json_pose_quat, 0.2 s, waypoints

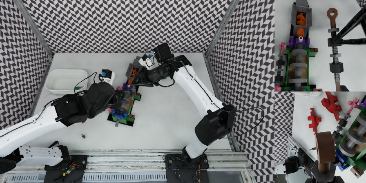R 306 -46 259, 5 76 -65, 22 -64 -73, 22. L 231 31 291, 69 -43 -59, -30 -90 31, 39. Camera -119 -39 880, 52 -1 -85, -1 -100 1
{"right": {"position": [0.306, -0.046, 0.259], "rotation": [0.412, -0.904, -0.092, -0.069], "gripper": 0.022}, "left": {"position": [0.231, 0.031, 0.291], "rotation": [0.208, 0.887, -0.073, 0.405], "gripper": 0.039}}

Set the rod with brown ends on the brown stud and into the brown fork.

{"right": {"position": [0.305, -0.028, 0.269], "rotation": [0.453, -0.883, -0.086, -0.084], "gripper": 0.000}, "left": {"position": [0.231, 0.031, 0.290], "rotation": [0.207, 0.886, -0.079, 0.408]}}
